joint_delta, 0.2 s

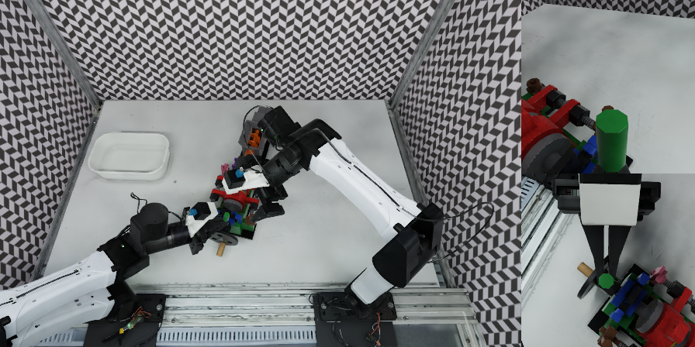R joints 38 92 92 -72 -38 -72, 204 -13 242, -20 64 -74, 91 40 10, 104. L joints -45 50 17 12 20 11, 178 49 153, 38 -87 -32, -92 -38 -5, 5. Camera -119 -39 880, 52 -1 -85, -1 -100 1

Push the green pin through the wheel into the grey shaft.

R497501503503475506501 L498496500544483502495
